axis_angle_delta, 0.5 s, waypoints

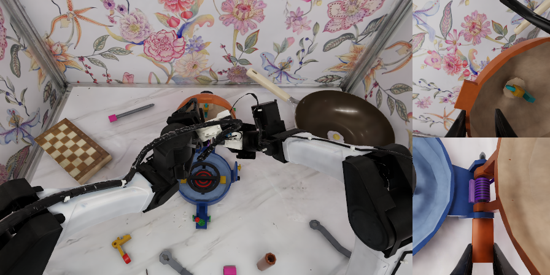R 445 -73 60, 45 56 -70, 85 -4 52, 24. L 431 27 234, 98 -20 -3, -10 -38 -92, 33. Camera 8 8 696, 58 -1 -81, 0 -100 1

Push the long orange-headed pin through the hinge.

right gripper: 0.0
left position: -2.8 1.1 0.0; rotation: 0.75 0.41 -0.52 4.9; gripper: 3.4
